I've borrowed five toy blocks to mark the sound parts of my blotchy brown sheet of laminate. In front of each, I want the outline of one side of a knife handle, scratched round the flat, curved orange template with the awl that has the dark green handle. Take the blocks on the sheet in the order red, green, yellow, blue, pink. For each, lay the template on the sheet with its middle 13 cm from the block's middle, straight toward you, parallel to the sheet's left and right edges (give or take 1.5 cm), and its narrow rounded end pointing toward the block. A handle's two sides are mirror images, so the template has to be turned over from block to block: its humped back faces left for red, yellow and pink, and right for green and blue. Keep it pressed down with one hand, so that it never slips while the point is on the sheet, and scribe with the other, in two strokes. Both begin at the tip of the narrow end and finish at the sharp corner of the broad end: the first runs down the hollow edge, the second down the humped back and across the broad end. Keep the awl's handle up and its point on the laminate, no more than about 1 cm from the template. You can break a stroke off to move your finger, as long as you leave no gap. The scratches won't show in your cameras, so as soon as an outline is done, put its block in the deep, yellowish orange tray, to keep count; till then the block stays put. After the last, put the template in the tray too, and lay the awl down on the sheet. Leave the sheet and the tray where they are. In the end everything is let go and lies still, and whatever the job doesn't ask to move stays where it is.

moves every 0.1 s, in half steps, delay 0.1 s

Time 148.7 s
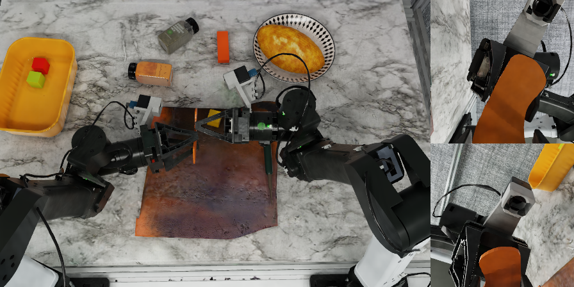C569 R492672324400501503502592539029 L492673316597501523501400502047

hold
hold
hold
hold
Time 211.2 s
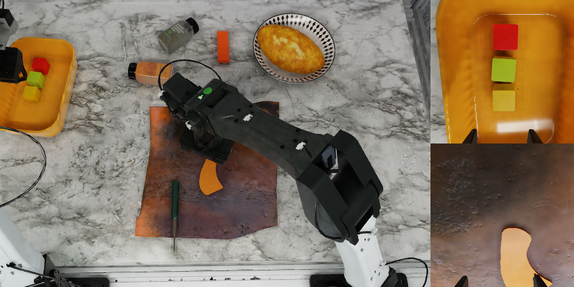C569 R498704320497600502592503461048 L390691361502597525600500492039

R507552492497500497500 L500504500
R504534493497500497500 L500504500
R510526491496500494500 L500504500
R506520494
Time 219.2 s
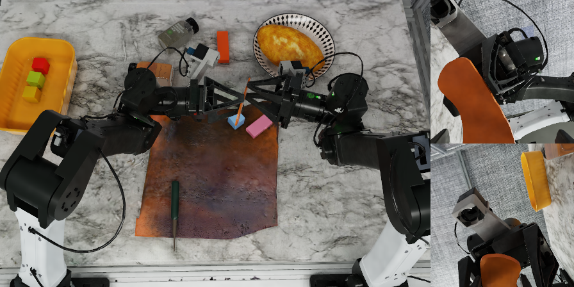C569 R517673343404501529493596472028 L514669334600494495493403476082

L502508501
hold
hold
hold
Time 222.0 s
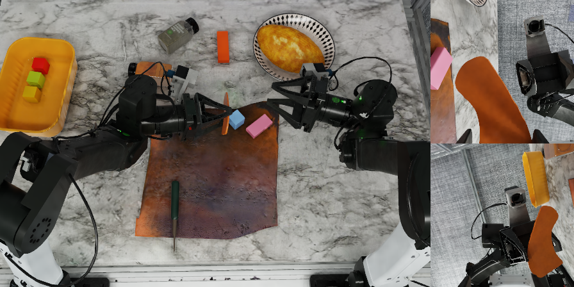C569 R529671340404500528492596474044 L508684333595526519526403502046

R504512495 L450590422480478611490
R504512495 L444584433488488618490
R504512495 L443574439493496620490
R503512497 L447558444502506619490
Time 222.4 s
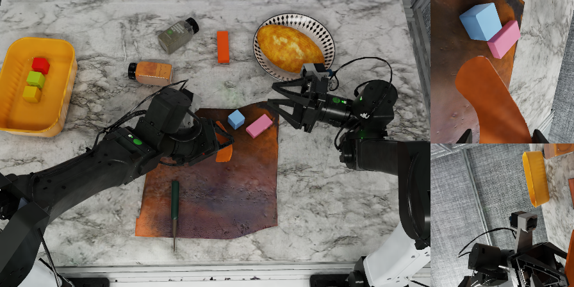C569 R529671340404500528492596474044 L506693321569569522568428512046

R503510499 L446548448505512616490
R500508500 L458546456509520611490
R500508500 L465540461511524607490
R500506500 L490542473513524587490
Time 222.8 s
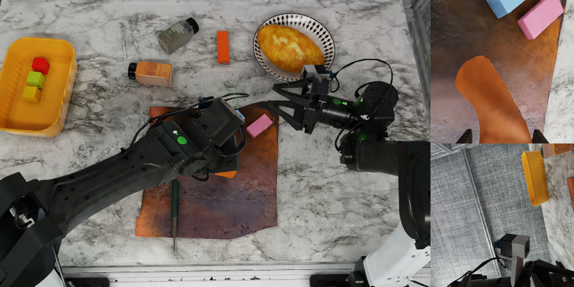C569 R529672340404500528492596474044 L508696314532592523594467500046

R500504500 L510542482513524570490
L518556496511516544490
L526564504506510525490
L506570502501504515490
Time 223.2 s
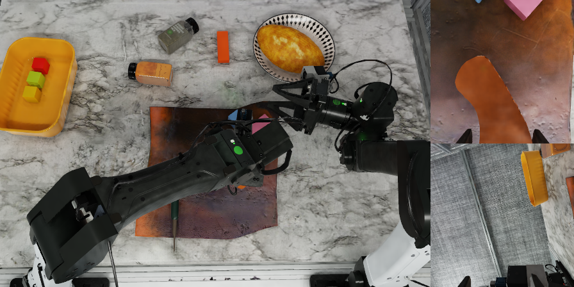C569 R529672340404500528492596473044 L515701311511596527599492486046

L497568503499500510490
L487550500499498510490
L477544494496498511490
L477536494496498513490
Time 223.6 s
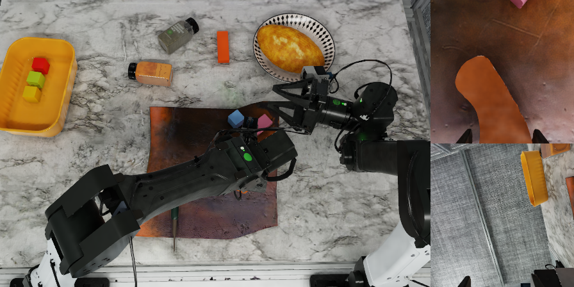C569 R529672340404500528492596473044 L517709310508596526599496483046

L479530495496498511490
L480526496498498512490
L480524496498498512490
L480524496498498512490
L480524497498498512490
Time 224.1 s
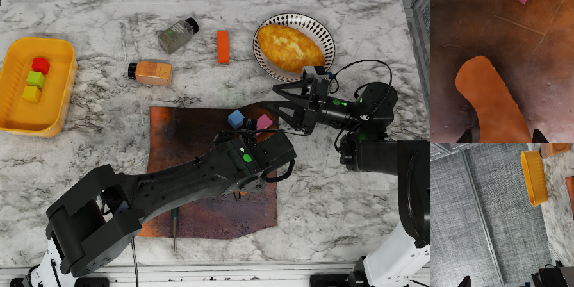C569 R529672340404500528492596473044 L516710310508596526599496483046

L480522496496498511490
L485516495497498508490
L489508496
L492502499
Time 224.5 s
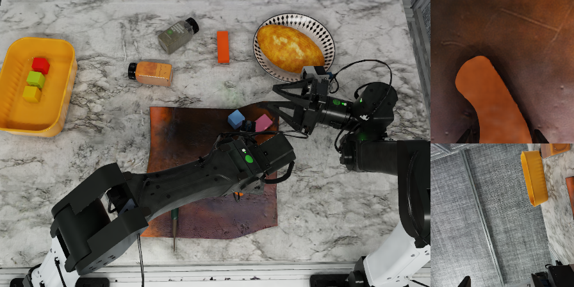C569 R529672340404500528492596473044 L515713310504597525599500484046

hold
hold
hold
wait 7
R500500500500502500460 L500496500500500500515
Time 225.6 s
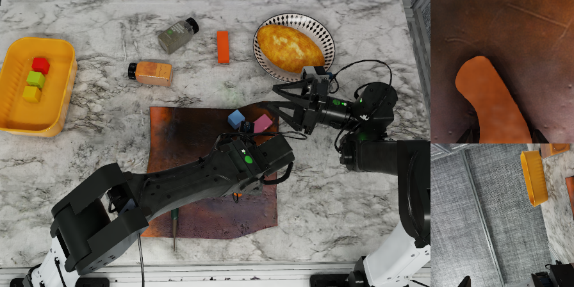C569 R529672340404500528492596473044 L514714309503597525599501484046

R500500500500502500460 L500496500500500500516
R500500500500502500476 L498494499500500500514
R500500500 L498490499
R501498503506504496500 L496462494498500499500
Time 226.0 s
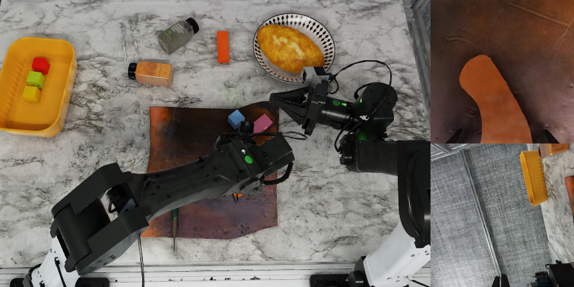C569 R529673340404500528492596472000 L514714309503597525599501484059

R501498503509508492500 L494436492
R500528487512516477500 L484414478489500501500
R497552472517522463500 L483396469484498497500
R494584435521520437500 L462404445470496496500
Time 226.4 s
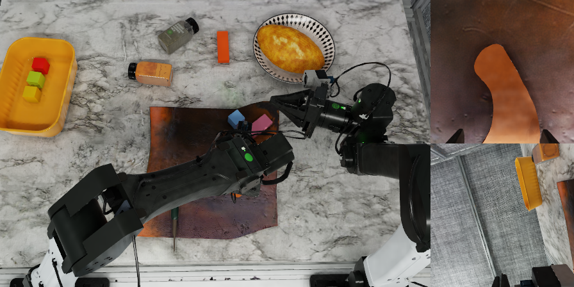C569 R530676339406505533496596473000 L511709307500598522599504484059

R489612408521516418500 L437422424454494497500
R491618387524506403500 L407446408440492497500
R498616381525498394500 L389464397431488498500
R501596397531488396500 L379486400432486501500
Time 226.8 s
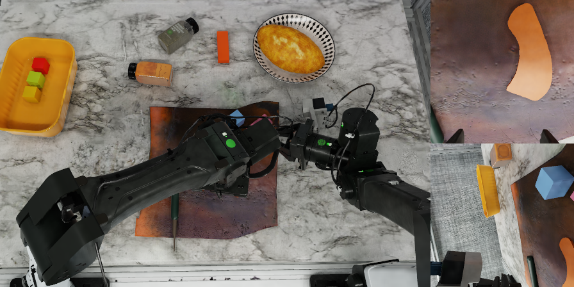C569 R527687325413529540523595481000 L504699301501600508599500488059

R503580410533482401500 L389498410436486502500
R495568427528478417500 L413500433454490499500
R487560437523476432500 L436494453467492497500
R479534451516478459500 L467488472485496495500
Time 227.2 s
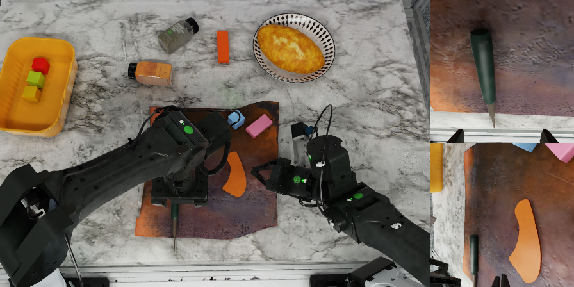C569 R521698307430561537567575503000 L482700290497597476600503500059

R469504466512482483500 L488484485494500494500
R479488487510490495500 L499486489497502495500
R485484499508496501500 L501488490497502495500
R493482508508498503500 L502488488497502495500
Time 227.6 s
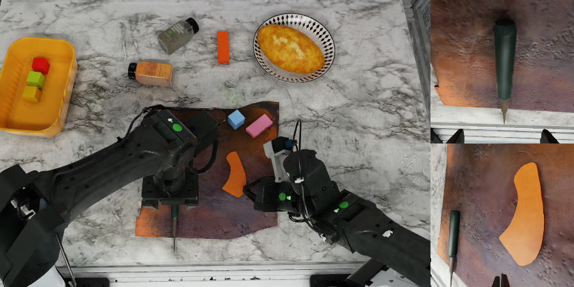C569 R518702300434568531574566513000 L479700289497597474600503502059

R493482508508498503500 L501488490497502495500
R493482508508498503500 L501488490497502495500
R493482508508500503500 L503488491497502495500
R494482506506500502500 L503490491497502495500
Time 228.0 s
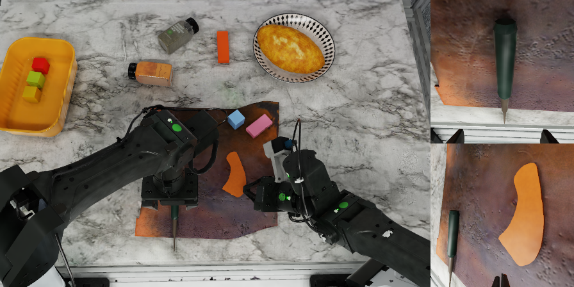C569 R518702300434568532574565513000 L479700289498597474600503502059

R494482506506500502500 L501494490
R494486506 L499498491
R497492503 L498500493
hold
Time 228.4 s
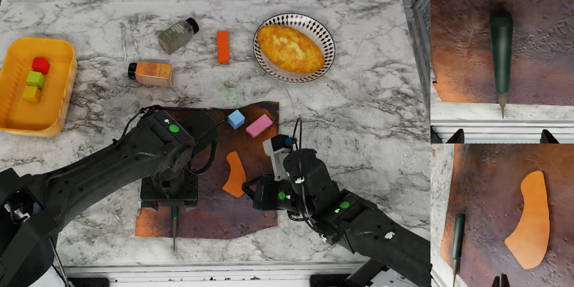C569 R517700301434567533574566515000 L480699288500596473600501501059

hold
hold
hold
R492494510504500506500 L509514511503500497480
R485490520511502510500 L520526522509502492480
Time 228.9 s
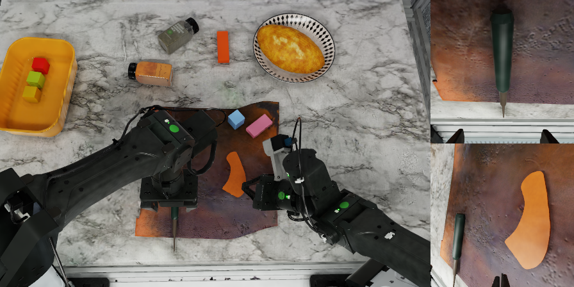C569 R517700301434567533574566515000 L479699288500596473600501501056

R476498528513502511500 L521550524510500491487
R471514528513502511500 L523572527510500491500
R475538519506502506500 L513580517506500496500
R482552511501502504500 L509580510500500500500
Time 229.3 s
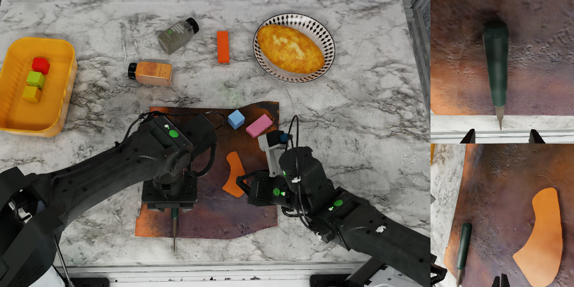C569 R513700305431563537572567519000 L480704289502597475600498501041

R494560498494502500500 L503564503499500502500
R503562491491502497500 L500548500497500503500
R512554483487502494500 L502532501
R518552477486502491500 L502524501497500503500
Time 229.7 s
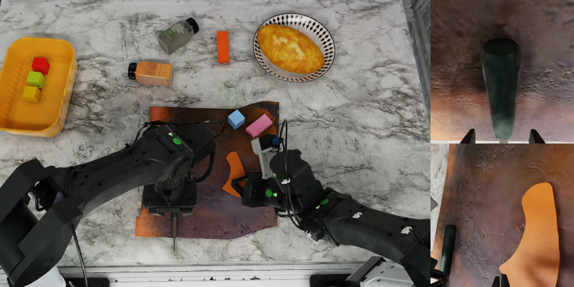C569 R512708305432565535573566518000 L479711288500596474600500501041

R521546475486504491500 L502522501
R523546474487504489500 L502520501
R520540477486504491500 L502520501
R517534480488504492500 L502518501
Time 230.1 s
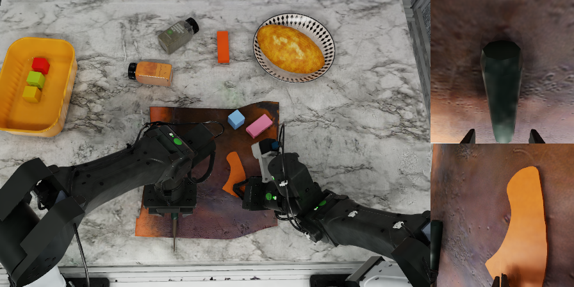C569 R513711303434568533575565516000 L479712288500596473600500501041

R516532482489502494500 L502518501
R516530484489502494500 L502518501
R516528484489502494500 L503516503
R516528484489502494500 L503510503
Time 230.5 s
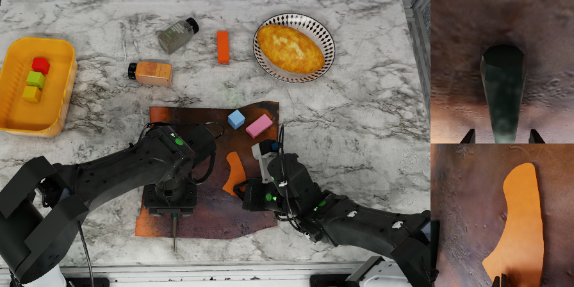C569 R513712303435568533575564516000 L479713288499596472600501501041

R514528484489502494500 L503506503
R514528484489502494500 L503504503
R515526482489502494500 L503504503
R516524484490502492500 L503504503
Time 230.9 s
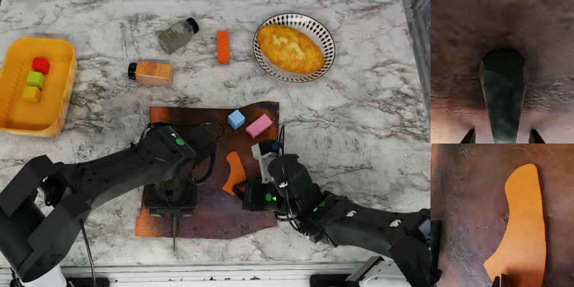C569 R513712303434567533574565516000 L479714288499596472600501501041

R516524484490502492500 L503504503
R516524484490500492500 L503504503
R514524484490500492500 L503504503
R514524484490500492500 L503504503
R514524484492500491500 L503504503
R514524484492500491500 L503504503
R514524484491500490500 L503504503
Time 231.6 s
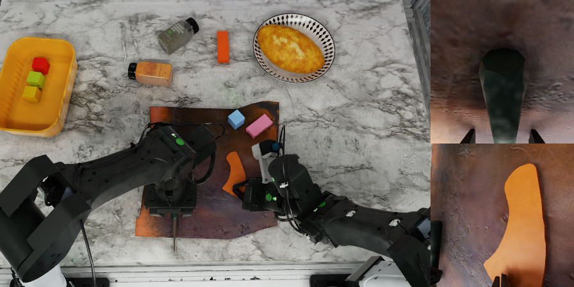C569 R513712303433567533574566515000 L479714288499596472600501501041

R516524484491500490500 L503504503
R516524484491500490500 L503504503
R516524484491500490500 L503504503502500501460
R516524484491500490500 L503504503502500501460
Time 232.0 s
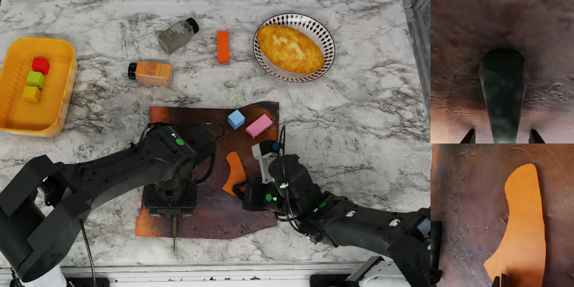C569 R513712303433567534574566515000 L479714288499596472600501501031

R514522484491500490500 L499504502502500501479
R514524484491500490500 L497504503502500501488
R514524484491500490500 L497504503502500501488
R515524486491500490500 L497504503501500503488
R515524486491500490500 L497504503
R516524484491500490500 L497504501
R514524484491500490500 L496498501
R514524484491500490500 L494492500
R516524484491500490500 L495470503
R516524484491500490500 L496446505506502500490
R516524484491500490500 L511422525520506492490
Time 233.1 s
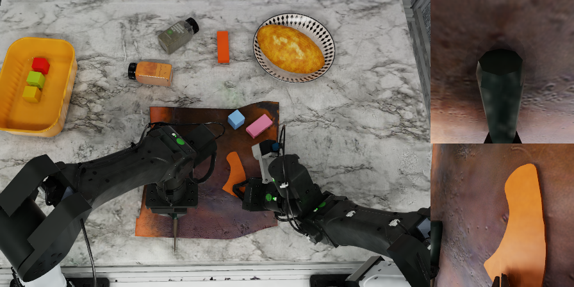C569 R513712303433567534574566515000 L480713288500596472600500501012

R514524484491500490500 L521402543534508486490
R516524484491500490500 L545386574561514470490
R516524484491500490500 L562380592579520459490
R516524484491500490500 L580374607597522448490
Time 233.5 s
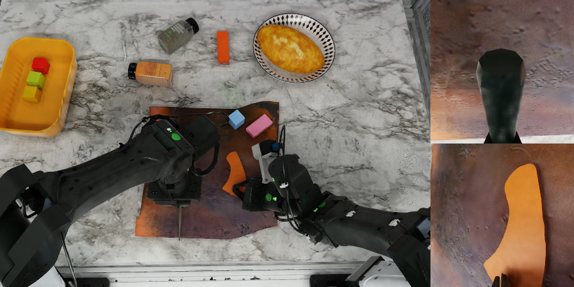C569 R513712303433567534574566515000 L484705294507599487600492497012

R514524484491500490500 L592372615608520443490
R514524484491500490500 L587370611610514442490
R516524484491500490500 L588360610611510438490
R516524484491500490500 L584344608615504433490
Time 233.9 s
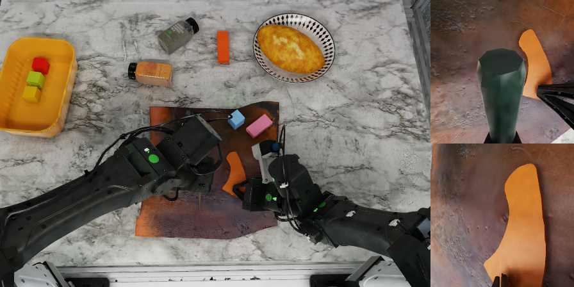C569 R513712303433567534574566515000 L495693307532591527594474479012

R516524484491500490500 L581328603617498427490
R514524484491500490500 L575330597614492424490
R514524484491500490500 L569332591613488422490
R516522484491500490500 L554350577604484423490
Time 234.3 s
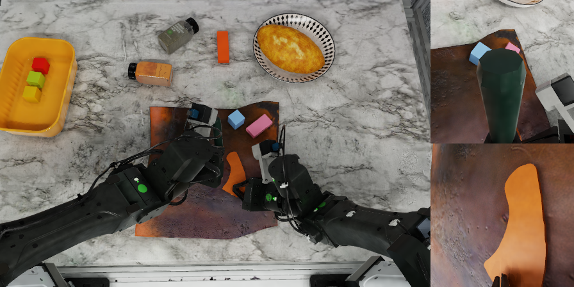C569 R513712303433567534574566515000 L505684318552560561585465462012

R515524486491500490500 L542370565597482425490
R516524484491500490500 L531422546577486441490
R514524484491500490500 L523458533561488457490
R514524484491500490500 L513480513539494473490
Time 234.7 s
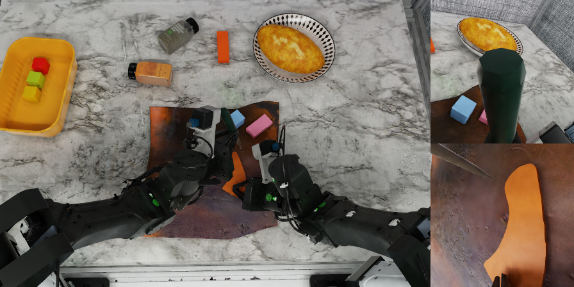C569 R513712303433567534574566515000 L511685326558527577580462453012

R516524484491500490500 L505488497522498486490
R516524484491500490500 L499468491514500490490
R516524484491500490500 L497466489509500492490
R514524484491500490500 L497466491509500492490
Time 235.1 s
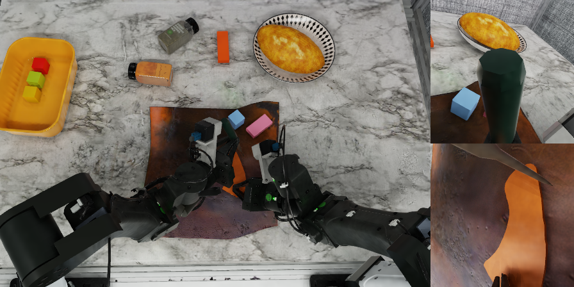C569 R513712303433567534574566515000 L512693325558524578580465451012

R514524484491500490500 L498462493509500492490
R516524484491500490500 L501454498510498491490
R515524486491500490500 L502450501510498489490
R516524484491500490500 L504450501510498489490
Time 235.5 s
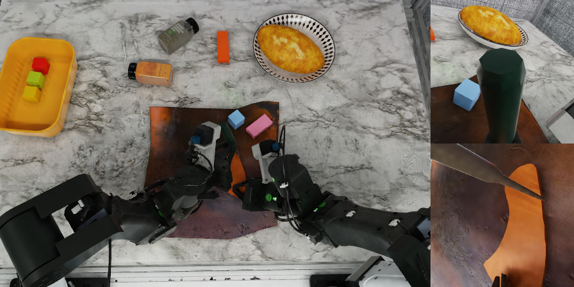C569 R513712303433567534574566515000 L511695324558526577580466451012

R514524484491500490500 L501448503510498489490
R514524484491500490500 L501448503510498489490
R516524484491500490500 L501450503510498489490
R515524486491500490500 L501450503510498489490
R516524484491500490500 L503456503510498491490
R514524484491500490500 L501470503507498492490
R514524484491500490500 L501486503506500496490
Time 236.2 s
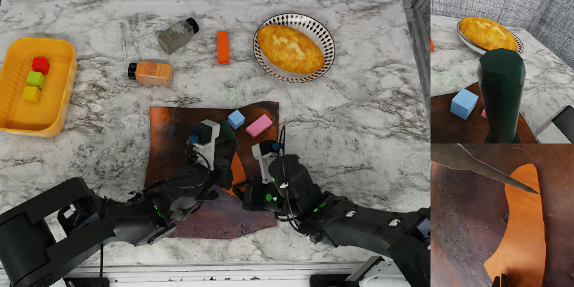C569 R513712303433567534574566515000 L511690324558521579579464451012

R516524484491500490500 L501496503
R516524484491500490500
R516524484491500490500 L500506500
R514524484491500490500 L500508500
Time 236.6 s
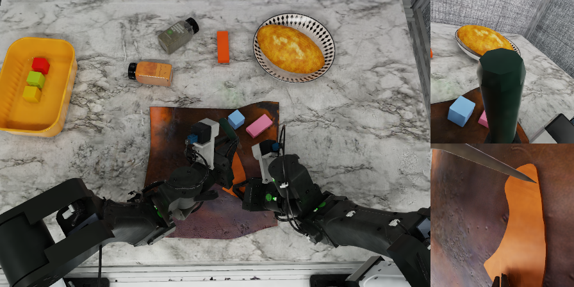C569 R513712303433567534574566515000 L511688324559518579579464450012

R514524484491500490500 L500508500
R516524484491500490500 L500508500
R516524484491500490500 L500510500
R516524484491500490500 L501508498
R514522484491500490500 L501508498
R514524484491500490500 L501508498
R516524484491500490500 L500508500
R515524486491500490500 L496512492497500503490
R516524484491500490500 L492516485496502505490
R514524484491500490500 L489518482496502505490
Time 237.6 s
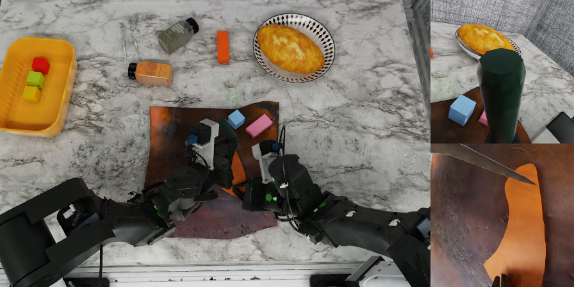C569 R513712303433567534574566515000 L511689323558519579579464450012

R514524484491500490500 L492512480496502505490
R516524484491500490500 L495504484
R515524486491500490500 L498498487498502499490
R516524484491500490500 L497494491
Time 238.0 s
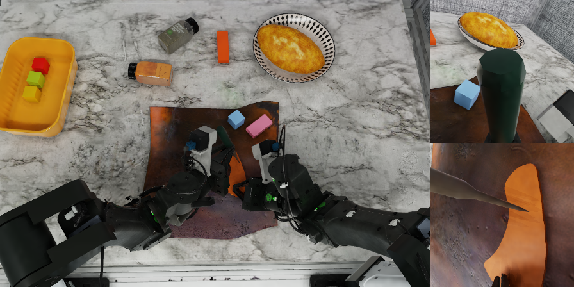C569 R513712303433567534574566515000 L509693321559523578580466450012

R514524484491500490500 L498490493
R514524484491500490500 L500486494
R516524484491500490500 L502484494501502496490
R515522486491500490500 L504482495
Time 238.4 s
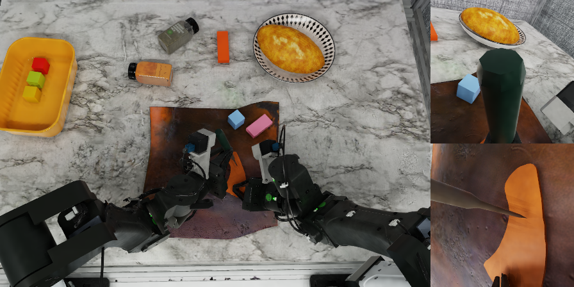C569 R513712303433567534574566515000 L509694320558524577580467450012

R516524484491500490500 L504482495
R514524484491500490500 L503482497
R514524484491500490500 L503482497
R516524484491500490500 L503482497
R516524484491500490500 L501486498
R516524484491500490500 L500496500
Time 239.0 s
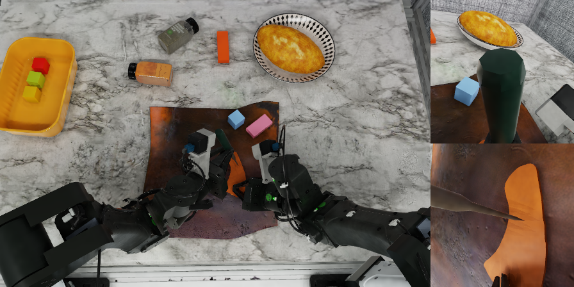C569 R513712303433567534574566515000 L509692319559522577579466449012

R514524484491500490500
R514524484491500490500 L497506501
R516524484491500490500 L497506501
R515524486491500490500 L497504501
R516524484491500490500
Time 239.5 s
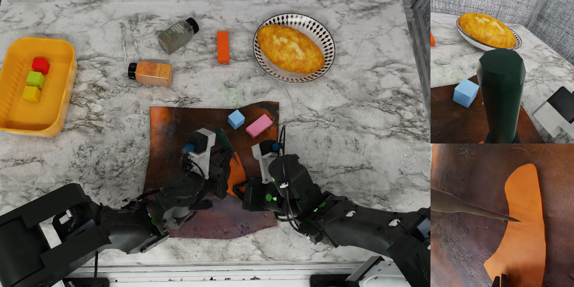C569 R513712303433567534574566515000 L509691319559522577579466449012

R514524484491500490500
R514524484491500490500
R514524484491500490500
R516524484491500490500 L490482518503494497490
R516524484491500490500 L480466535505490491490
R515524486491500490500 L477476562504484493490
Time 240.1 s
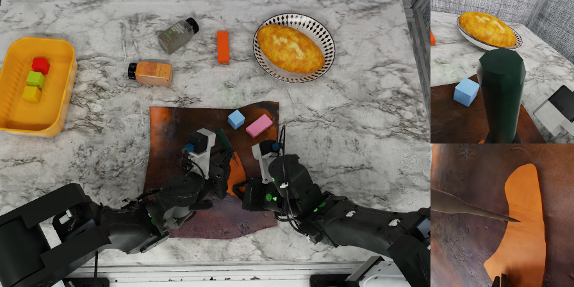C569 R513712303433567534574566515000 L509692319559523577579466449012

R516524484491500490500 L478492585504480495490
R514524484491500490500 L495508578501484498490
R514524484491500490500 L510530558499490504490
R516524484491500490500 L505548523493496508490
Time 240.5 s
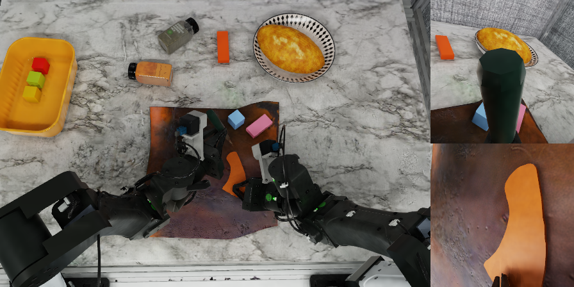C569 R513712303433567534574566515000 L505690330552520583583464456012

R516524484491500490500 L493558502492498512490
R516524484491500490500 L488550498492498510490
R514524484491500490500 L486546497492498510490
R516524484491500490500 L488544498492498510490
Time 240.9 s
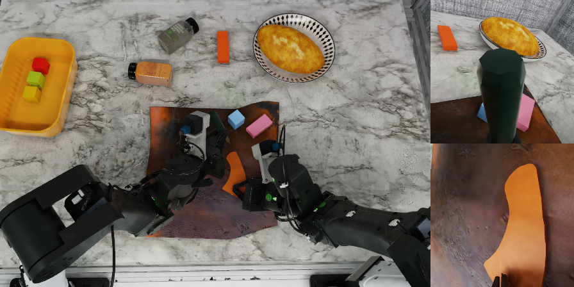C569 R513712303433567534574566515000 L506695331551524582584466458012

R516524484491500490500 L487550496492498510490
R516524484491500490500 L485550495492498512490
R514524484491500490500 L483552494492498512490
R514524484491500490500 L477534494492498510490
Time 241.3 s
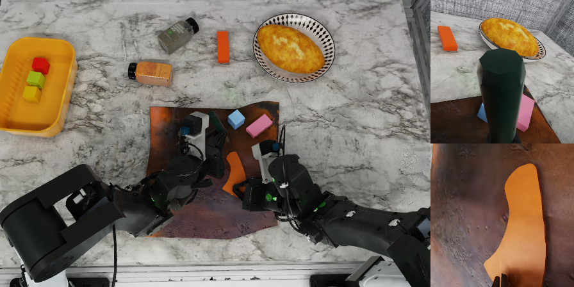C569 R513712303433567534574566515000 L505695331551523583584465458012

R514524484491500490500 L469518492495496509490
R516524484491500490500 L466518489495498509490
R516524484491500490500 L465520484494498511490
R515524486491500490500 L477520480494500511490
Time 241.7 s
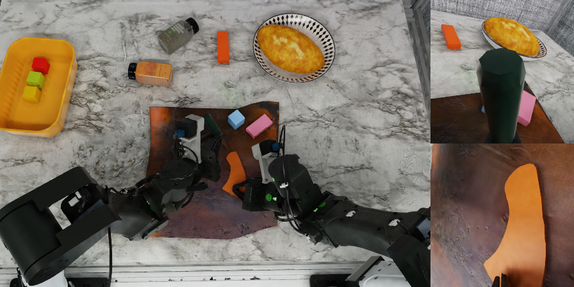C569 R513712303433567534574566515000 L503695329551523583584465458012

R516524484491500490500 L488518473494504511490
R514524484491500490500 L492518472494506511490
R514524484491500490500 L494518475496504511490
R514524484491500490500 L498518474496506511490
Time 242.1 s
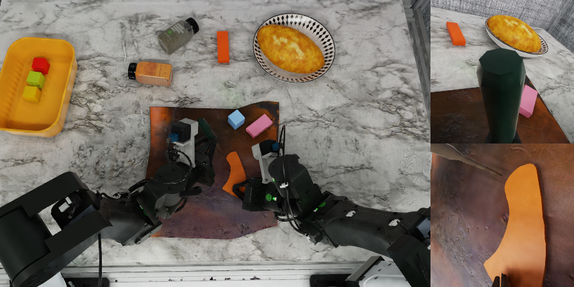C569 R513712303433567534574566515000 L500695326551525582584465458012

R516524484491500490500 L503518473497506509490
R515524486491500490500 L507518473497508509490
R515524486491500490500 L510518472497508509490
R516524484491500490500 L513518468497510509490
